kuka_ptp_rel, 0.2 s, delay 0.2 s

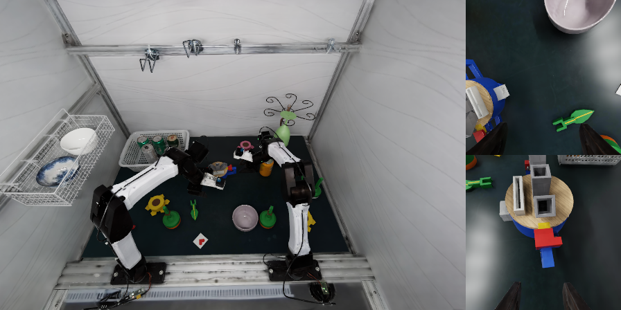R joints 9 127 103 -54 -45 -74, 444 -113 103, 4 72 -69, 100 -4 2, 41. L joints -37 103 92 -64 15 71, 292 41 163, 5 -35 -93, -94 30 -16, 73. Camera -135 -60 882, 65 -1 -76, -2 -100 0

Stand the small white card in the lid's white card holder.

R: PTP_REL {A1 -0.11, A2 0.00, A3 0.03, A4 -0.09, A5 -0.02, A6 -0.14}
R: GRIP(41.5)
L: PTP_REL {A1 -8.97, A2 -2.70, A3 -6.50, A4 -1.13, A5 -4.56, A6 -2.72}
L: GRIP(74.0)
